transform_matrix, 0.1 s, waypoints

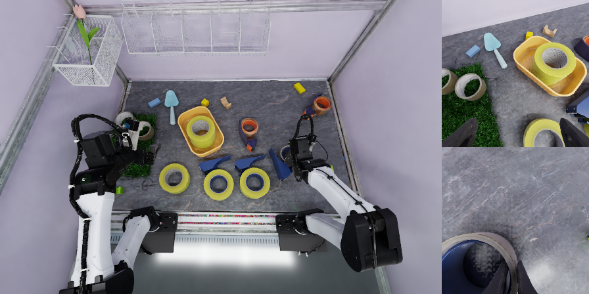R 276 -317 47, 46 -30 -84, -48 -88 5, 12. L 266 288 233, 71 -25 -65, -33 -95 0, 91. Camera 0 0 851, 38 3 -93, 2 -100 -3
right matrix: 0.749 -0.479 0.458 0.276 -0.376 -0.876 -0.302 -0.317 0.546 0.054 -0.836 0.047; gripper: 0.012
left matrix: 0.619 -0.325 0.715 0.266 -0.210 -0.946 -0.249 0.288 0.757 0.004 -0.654 0.233; gripper: 0.091

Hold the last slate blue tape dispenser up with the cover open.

right matrix: 0.727 -0.495 0.477 0.283 -0.392 -0.868 -0.303 -0.317 0.564 0.033 -0.825 0.047; gripper: 0.032
left matrix: 0.625 -0.323 0.711 0.266 -0.212 -0.946 -0.243 0.288 0.751 0.001 -0.660 0.234; gripper: 0.092
